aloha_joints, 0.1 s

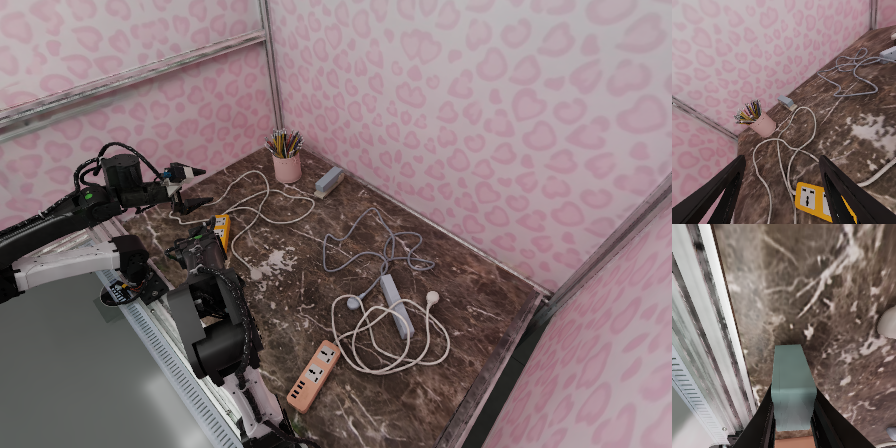R joints 71 104 74 -59 0 -20, 108 10 59, -1 4 -100, 100 1 -1, 30. L joints -5 23 25 -17 10 34, 245 251 225, 93 -27 -26, -37 -78 -50, 78. Camera 1 -466 826, 48 46 -75, 69 -73 0
[-0.090, 0.410, 0.442, -0.301, 0.182, 0.595, 0.83, 1.235, 1.818, 1.291, -1.022, -0.008, -0.351, 0.32]

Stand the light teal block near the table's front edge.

[-0.090, 0.410, 0.442, -0.301, 0.182, 0.595, 0.83, 1.237, 1.850, 1.286, -1.028, 0.009, -0.340, 0.00]
